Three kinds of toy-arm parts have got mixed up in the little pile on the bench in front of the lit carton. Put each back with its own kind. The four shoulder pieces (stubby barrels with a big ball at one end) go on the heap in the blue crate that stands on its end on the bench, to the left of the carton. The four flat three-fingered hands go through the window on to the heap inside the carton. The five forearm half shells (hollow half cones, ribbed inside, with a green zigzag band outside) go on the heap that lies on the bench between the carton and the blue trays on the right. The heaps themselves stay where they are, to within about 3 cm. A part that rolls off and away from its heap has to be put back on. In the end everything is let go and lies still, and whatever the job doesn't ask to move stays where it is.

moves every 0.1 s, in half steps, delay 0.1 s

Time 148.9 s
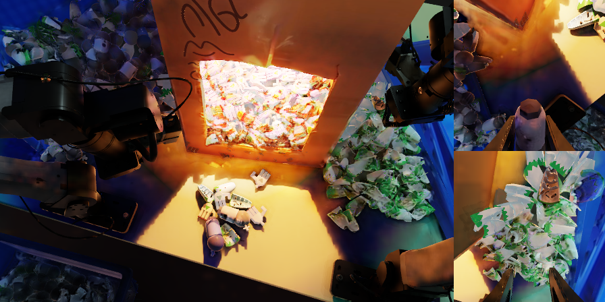C564 R585645336497599512598501519039 L457644319508597521537517409031

R484496421503480503500 L454514534502472506500
R483496405501476504500 L446512539501472508500
R485494429504482505500 L458514527499484511500
R482496432504480505500 L467514526497488509500
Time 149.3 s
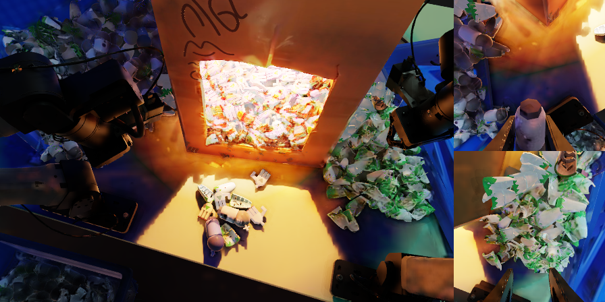C564 R584643325496599514596501528039 L450642325508596526554518418031

R476502422501478504500 L471512533496486508500
R471500406501474504500 L470510542496482506500
R476498434505480503500 L484510528495490504500
R465500440503478503500 L491508535494490500500
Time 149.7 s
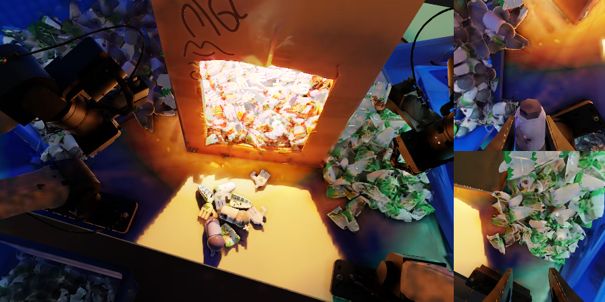C564 R582641313495599514593500536039 L444642331503596529564520426031

R452504434499472503500 L492504547493484498500
R442504420498468501500 L491500560493478498500
R458504444503478501500 L498500543493488498500
R452506457500480500500 L498498551494484496500
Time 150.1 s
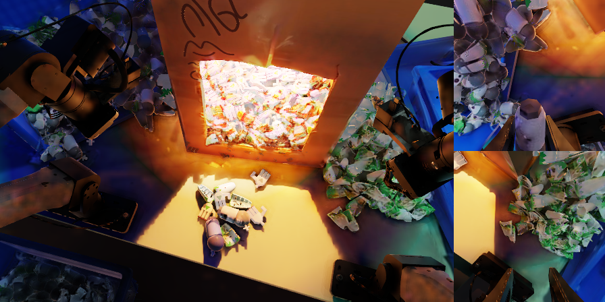C564 R575639304493599515587499549039 L441641338499596528573520434031

R436508460495478497500 L499496566496476493500
R436508460492482496500 L498496570497474492500
R435506471494488496500 L499502568496474493500
R430504481496488493500 L498502570496470493500
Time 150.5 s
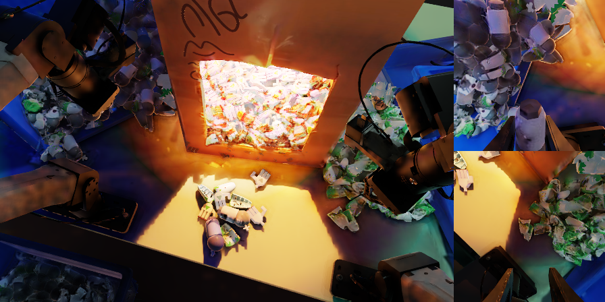C564 R564639298492599512577499564039 L439639348497596528581519444031

R429500488496488493500 L499498574497468492500
R425496498498490494500 L501500573497466492500
R423494503499490496500 L501504573499464492500
R418496506499488496500 L500504576499462492500
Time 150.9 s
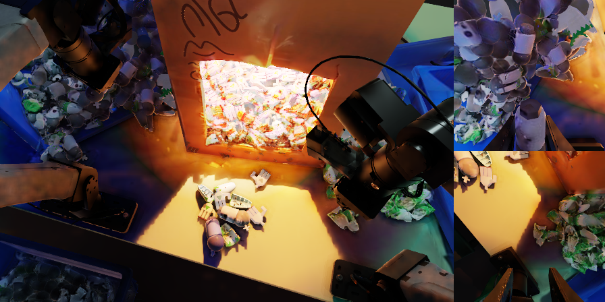C564 R552639296496600507567498574039 L439638359496596528588517456031

R441496507499494498500 L499508553497468492500
R439498508500492500500 L499508553497468492500
R432500510500488500500 L497508560500466494500
R415502511499482498500 L497510573500462494500
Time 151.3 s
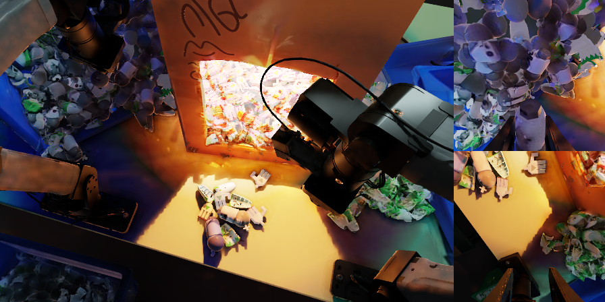C564 R541639297498600504561498579039 L439637368495596529594515468031

R439502508499488498500 L495514554498468494500
R439506508500486500500 L494516552499468496500
R432510512498482501500 L494514557501464496500
R416518513496476499500 L493514568501460496500
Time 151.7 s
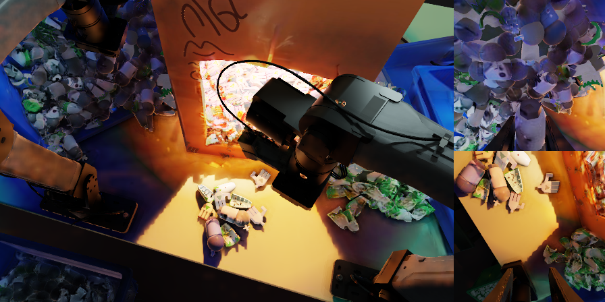C564 R530640299501600502553498584039 L439636376494596529598512481031

R441516507497480499500 L492518551499468498500
R445526506498478501500 L491522547499466498500
R444532508497476503500 L491524547501464497500
R438542510497472503500 L491524554501462497500
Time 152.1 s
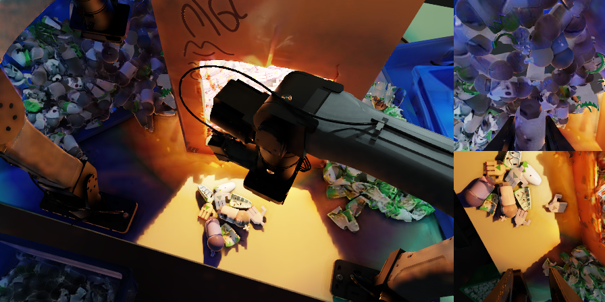C564 R520644302503600500545499589039 L440636383492595529599510495031

R453538503496476501500 L489526544499468498500
R466532499497478503500 L489528537499470498500
R474528498497482505500 L489528531499472498500
R480528496497484503500 L491528528499474498500
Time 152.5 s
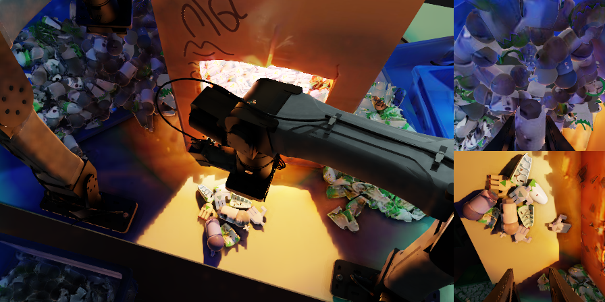C564 R513651304503600500536499593039 L439637388490595530599508508031

R487530492496486501500 L489528525499476498500
R492530490496488499500 L489528523500478500500
R496530487496490499500 L489528523498480501500
R499532484495490497500 L490528520496482501500
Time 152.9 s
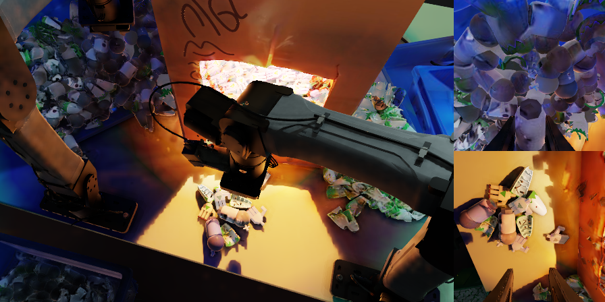C564 R510654306501600501531498595039 L439638390489595530599506515031

R501534483493490498500 L490528520498482501500
R503534482493490498500 L490526520498482501500
R504528482493492498500 L491526518498486501500
R506524481492494496500 L490526514496488501500
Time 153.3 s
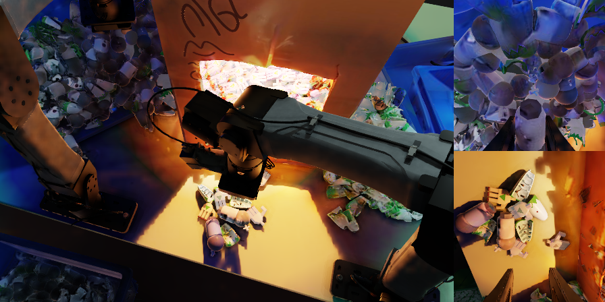C564 R509656307501600501528498596039 L439639392488595530598506520031

R504520482493496498500 L489524512497490503500
R504518482493496498500 L489524512497492503500
R504516482495496497500 L489524512497492503500
R504516482495496497500 L492520509496494501500
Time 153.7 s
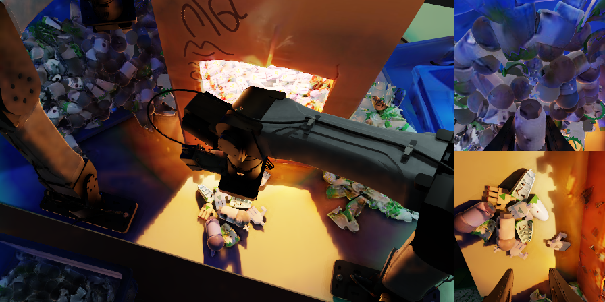C564 R509657306502600501528499596039 L439640393487595530597506523031

R503512484 L495512504
R501506491 L499504503
R501502496
hold
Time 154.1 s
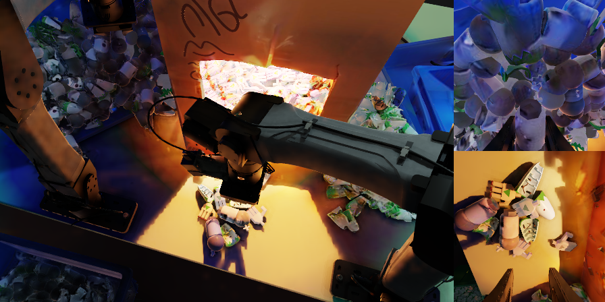C564 R510659304503600499526500596039 L438642393486595528597507525031

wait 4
R477498514506514506500
R456498525514530510500
R448504526514542510500
R446508527512550511500
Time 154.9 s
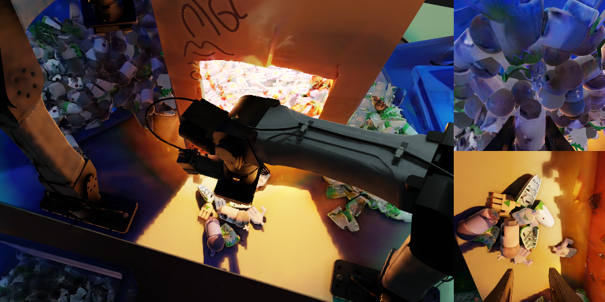C564 R506660305499600501531499595039 L438642393486595528597507525031

R444508529513556513500
R444510529513558513500
R444510529511558513500
R444512529511558515500
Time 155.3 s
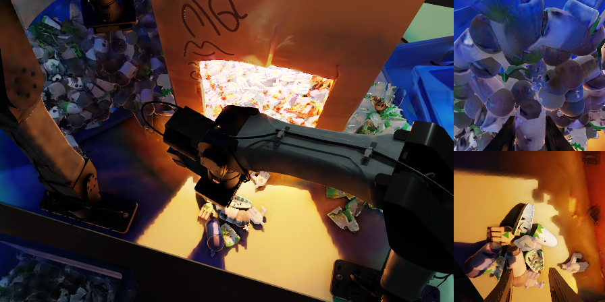C564 R498665307495600506552498586039 L438642393486595528597507525031

R445512531511558515500 L500510500500492500500
R447512530510558516500 L498520501501484497500
R470526523507544508500 L497528499501480497500
R493538517504530501500 L497534492499478498500
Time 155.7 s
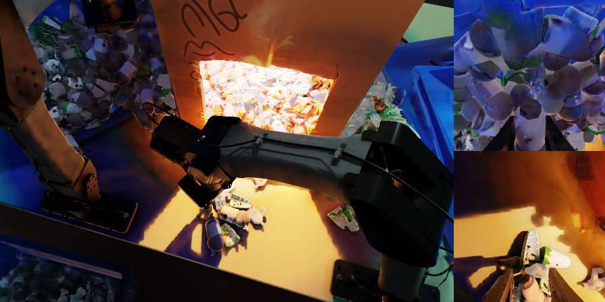C564 R490670309490599510571500571039 L438643395486594530596505528031

R507536521503520497500 L496538487496480499500
R516538524503516495500 L497536484496482499500
R515532525503514495500 L499528484496488501500
R511530521503512497500 L499522484494494502500
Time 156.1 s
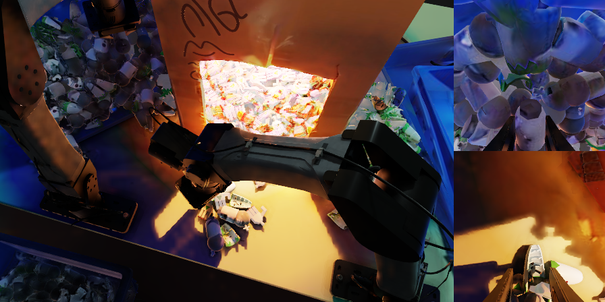C564 R489676310490599511576500565039 L438645396485594530593503537031

R512526523503510497500 L499516485494496502500
R514526523503510497500 L499516485494498502500
R514518523503510495500 L501516485
R513514519503510495500 L501516485
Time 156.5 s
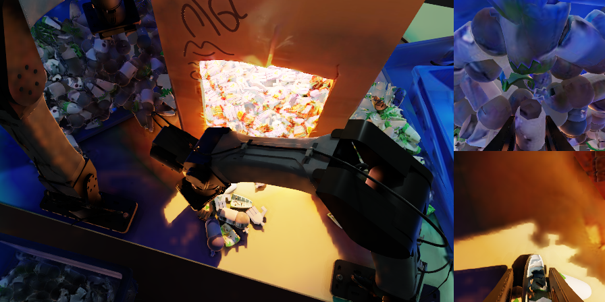C564 R489679311490599511576500565039 L437646395484594530592503539031

R508508510501506497500 L500512487
R501504502500504500500 L499508492
R501504502500504500495 L501504496498500501516
R502504506500506500495 L503504495498500501516
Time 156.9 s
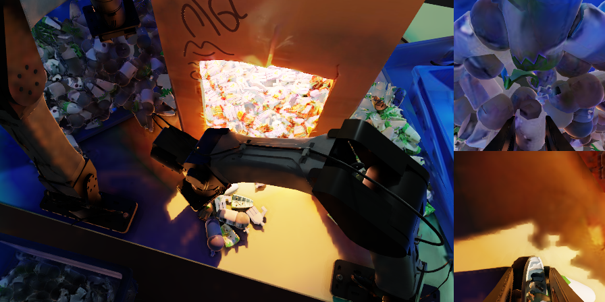C564 R489680311490599511576500564038 L437647394484594529592504540034

R504504505500506500491 L501502497498502501509
R504504505499506498491
R504504505499506498491
R504504505499506498491
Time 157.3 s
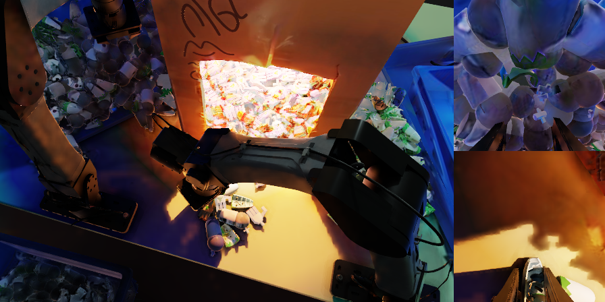C564 R489680311490599512577500564026 L437648394483594528592504540046

R504504505499504498491
R504504505499504498491
R503504503499502498495
R503504501499502498495
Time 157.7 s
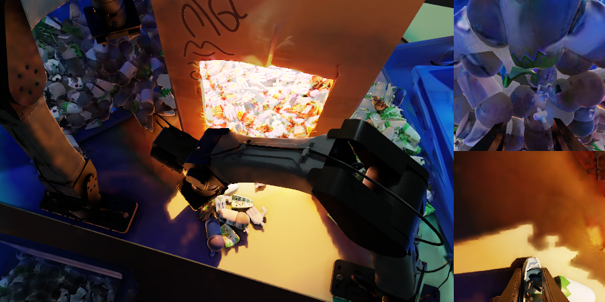C564 R489680311490599512577500563023 L437648394483595528592504540046

R489492504501500502495 L503470503508500497500
R477482508503500503506 L504440507514500497500
R469476508504498505500 L506422511518500496500
R470448510506498511500 L506414513520500496500
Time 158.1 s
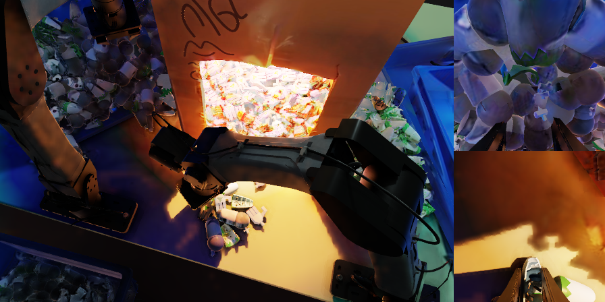C564 R488680311491599511578500563023 L437647393483595527592505540046

R475426506509498514500 L507414515521500495500
R474412504510498516500 L506420513520500496500
R470402506511498520500 L506428511518500496500
R465404510511498521500 L506438513518500496500
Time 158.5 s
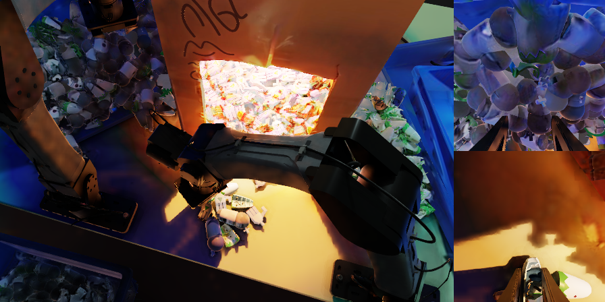C564 R489678311494599510578499562023 L437641393483595528592505540046

R474412504510498518500 L508444510514500497500
R487422498508498512500 L506450506511500496500
R492428494506498511500 L506452506509500497500
R487426498508496512500 L504458507509500497500
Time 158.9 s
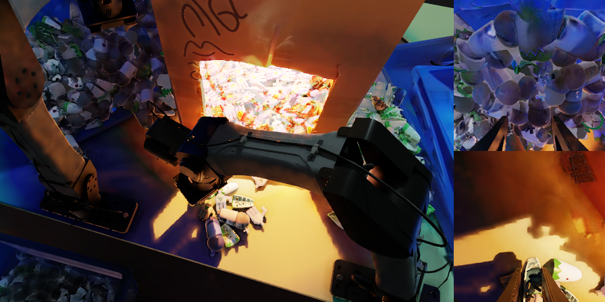C564 R489673311494599510579499562023 L438639392483595527592505539046

R483426499508496512500 L506462511509500497500
R483426499508496512500 L506466511508498497500
R485428499508496512500 L507468508506498498500
R485430499509498514500 L508472510506498498500
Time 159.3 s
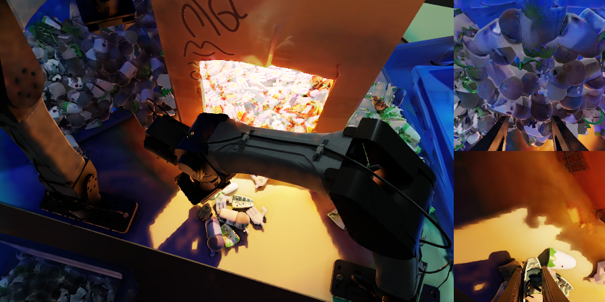C564 R491671310497600508579497562023 L437637391483595525592506539046

R482434502510498516500 L506476513508498497500
R478438503510496516500 L507480515508498497500
R478440503510496516500 L505478515508498497500
R476442504510496516500 L505478515508498497500
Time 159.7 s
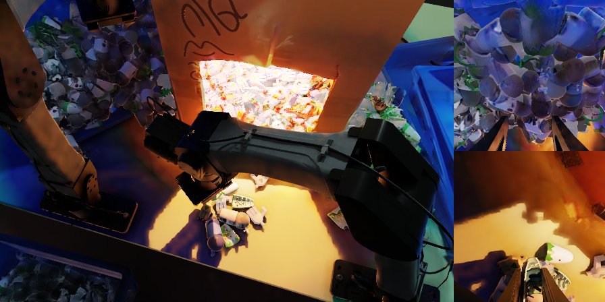C564 R492670309498600507579497561023 L437637390483595524592507539046

R476444504510496516500 L505478515509498497500
R478444503510496516500 L504482511508498497500
R482450504509496514500 L504490505
R489466504505498509500 L504490505
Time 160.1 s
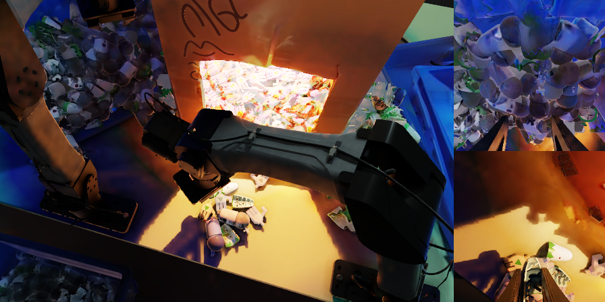C564 R490665309494599510579499562023 L438635392483595526592505539046

R495488504 L503494501
L501494502
R502506499
R502506499
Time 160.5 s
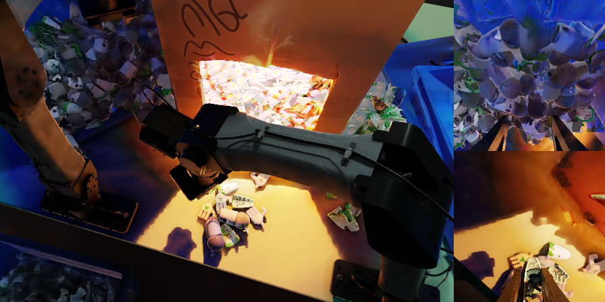C564 R489662310490599511578500562023 L438635392483595527592505540046

R502506499
R502506499
R502506499
R502506499
R502506499
R502506499
R502506499
R531502492502504499500 L503498472499502498500
R559498487503508501500 L506498441499504496500
R587492482505512503500 L509502413496504493500
R565482493506512506500 L507508426494504494500
R568480496508514506500 L508518423489504493500
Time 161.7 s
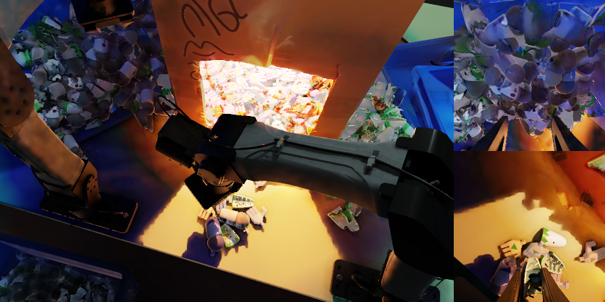C564 R497662306491599511578500562023 L439631385485594531592502538046

R579488497508518506500 L511528412485504492500
R597492493506520504500 L512528397484504491500
R571490499506518504500 L509520421489504491500
R570490500506518504500 L509520421487502492500
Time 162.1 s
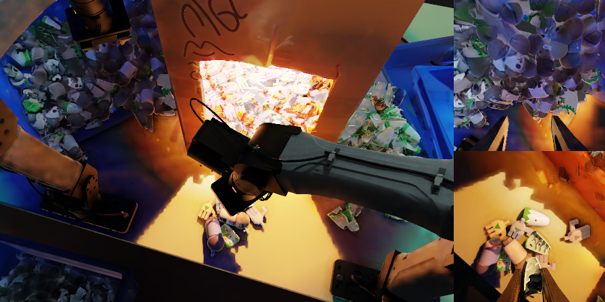C564 R508660304488598515581501559023 L440631374489595530593500536046

R581496496506518504500 L513526413485504492500
R597494493506520504500 L514528398483504493500
R571492497506516504500 L511522420487502494500
R571496497505516503500 L512522422487502494500
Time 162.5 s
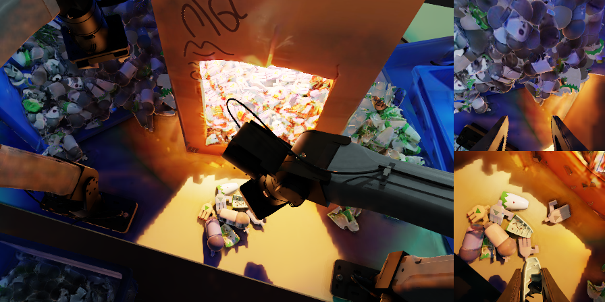C564 R519657302486597518584502554023 L442631362493596528594497533046

R583502491504516501500 L514528415485502492500
R599500488504518501500 L515528400483502493500
R574498494505514503500 L510524423485500494500
R573500497504512501500 L513524426485500494500
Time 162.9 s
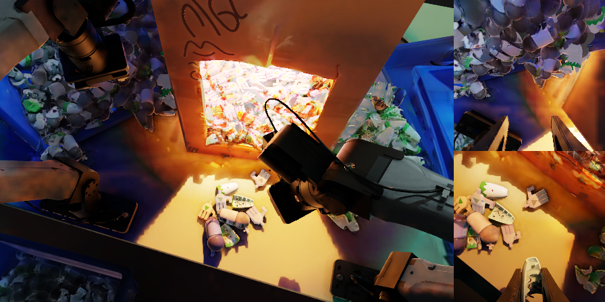C564 R530655300484596521588504547023 L445631350497596527595494530046

R582506494502512499500 L515528419484500497500
R595504489503514501500 L518528403482500496500
R568504490501510504500 L511524427484496497500
R565504491499508503500 L515526432485494499500
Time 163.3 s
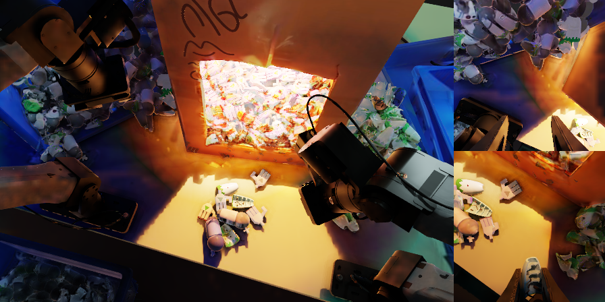C564 R543653300485595526592504540023 L448631339502597525596492526046

R573508492497508503500 L522528427484494501500
R586506492499508503500 L525528416484496503500
R578502499499506504500 L528526419484492503500
R569504504497502505500 L531526422485488505500
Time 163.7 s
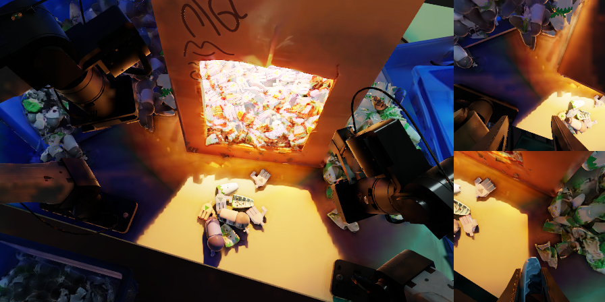C564 R556651301486595529595505531023 L455632328506598521597489521046

R559508506496500506500 L530526431486486509500
R550504523496498506500 L533526434487486511500
R543500540496498506500 L540526436487486511500
R540494556496498506500 L546522436487488511500
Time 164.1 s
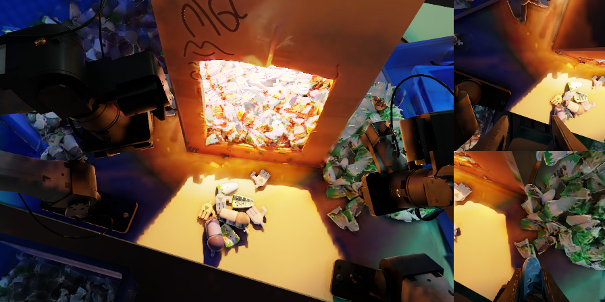C564 R568651303487595528597507523023 L462634316507598516598490519046

R525490549 L533514453488488508500
R517490558501498504500 L540514455489488504500
R516486573501504504500 L548516448489492504500
R522488590499510503500 L557522439485496507500
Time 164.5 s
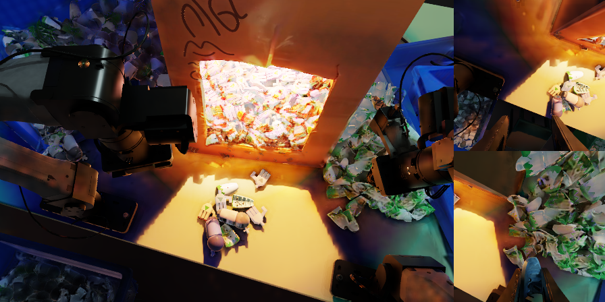C564 R573652311486596524597508523023 L469635308504599513598494521046

R517492564501508502500 L539520453488496508500
R513494565500510500500 L540524455488496508500
R514496573498512501500 L547528453488498508500
R518500591496516499500 L557534445487500511500
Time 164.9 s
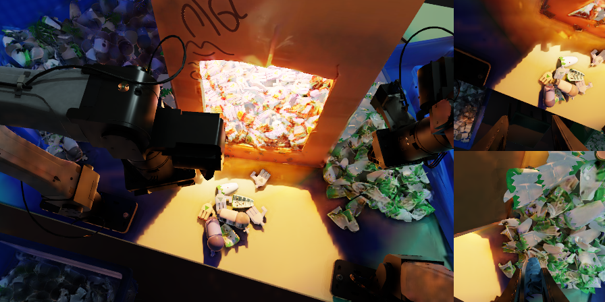C564 R575651323487597522597509520023 L478637301504600509598494521046

R516502566497514499500 L536530456489500512500
R513512565497518497500 L533542461491500509500
R514518567494518496500 L535552465490500508500
R514526573492520494500 L535560465491502509500
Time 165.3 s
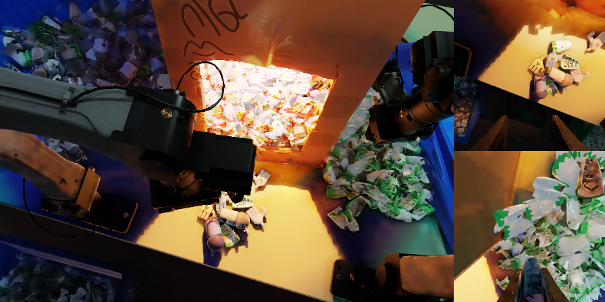C564 R576652334488597519598509515023 L487642295504600505598495520046

R509526558494518494500 L521556470492502513500
R506514538499514496500 L508556478494502515500
R505504521501510497500 L499554485496502514500
R504498513502508499500 L491554491496502514500
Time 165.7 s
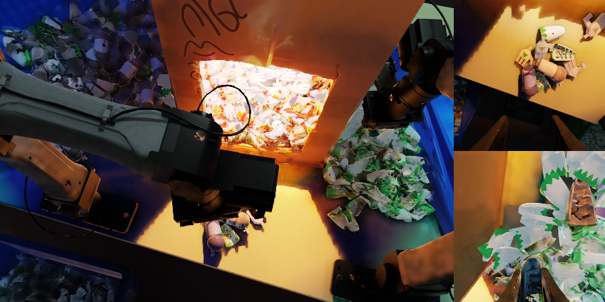C564 R577656342492598515599507510023 L494648291505600502598495518046

R504498511502506499500 L483556493497502516500
R503500509 L479554494497502518500
R503502509 L478552497497502518500
R503502508 L478550497497502516500
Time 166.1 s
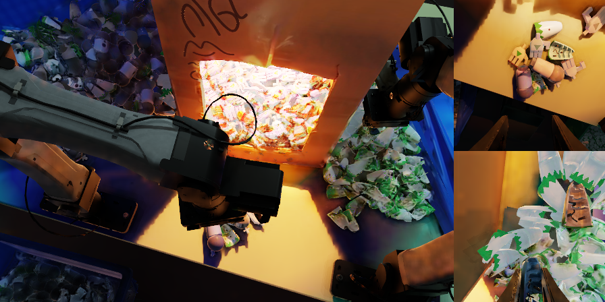C564 R578656342492598516599506508023 L496651290505600502598494518046

R501500504 L478548497497502516500
R501500502 L478548497497502518500
L476544497497502518500
L474540498499502517500
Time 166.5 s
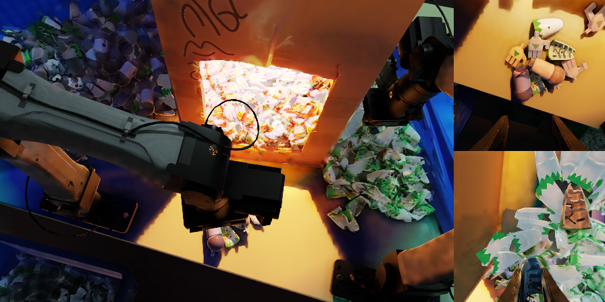C564 R578656343493598516600506507023 L497654290505600501598495518046

L472534499499502515500
L474532498499502515500
L474532498499502515500
L474532498499502515500
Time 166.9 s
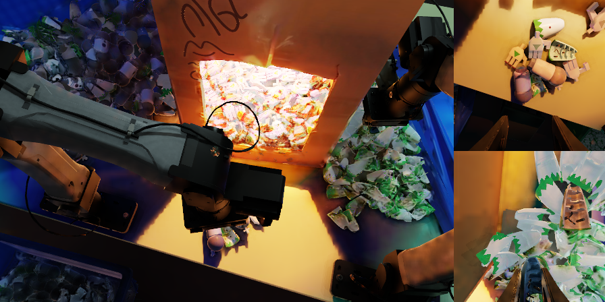C564 R578656343493598516600506506023 L497655290504600502598495518046

L478526499498502513500
L487516498498502507500
L493506498
hold
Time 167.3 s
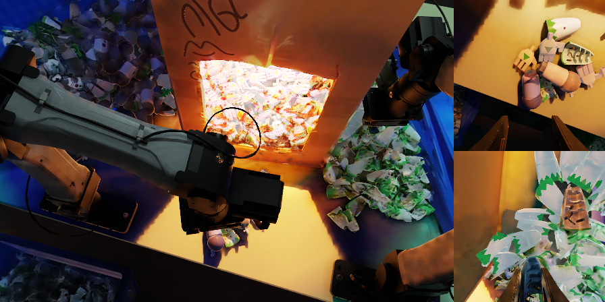C564 R578656343493598516600506506023 L494658290499600501598501518046

hold
hold
R500506500 L503530497500498500500
R500512500500502500500 L506558492500494500500
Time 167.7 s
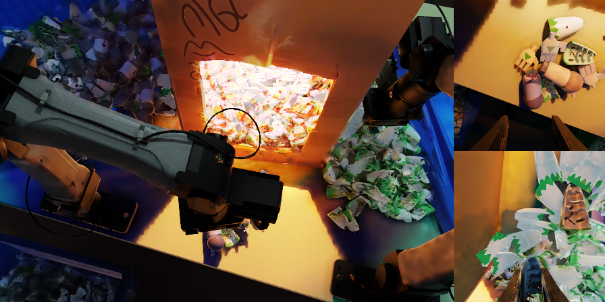C564 R578656343493598517600506506022 L494659289499600501598501518046

R499520498497502499500 L499576490501490504500
R499528492493504498500 L493562492500490506500
R498536488491504499500 L492542496501490504500
R497536486491504499500 L497528499500492500500
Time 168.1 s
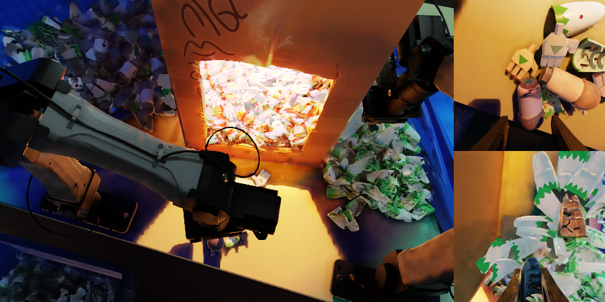C564 R578657346493598519600505506022 L494670288499600500598501519046

R498536482489504499500 L498524501
R499530479489504499500 L498522501
R499526479489502499500 L498522501
R499522479492502501500 L498520501
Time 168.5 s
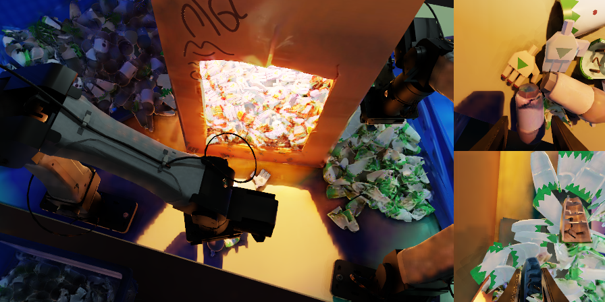C564 R578659346494598518600505504022 L494674288499600500598501519046

R497522480492502501500 L498518501
R497522480492502501500 L498512501
R497520480492502501500 L498508501
R499516484494500500500 L498504501
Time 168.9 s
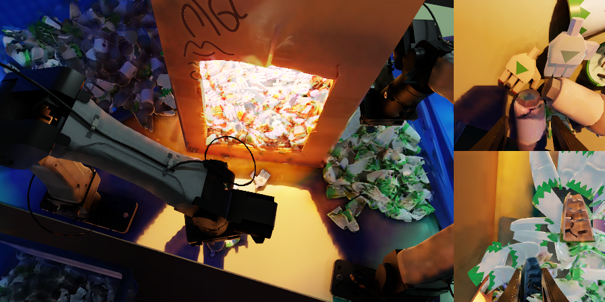C564 R578660345494598517600505504022 L494676288499600500598501519046

R499510490
R500506494497500499516 L500502500501496502495
R499502498500500500516 L500502500501496502495
R499500498500500500509 L500502500500496500491
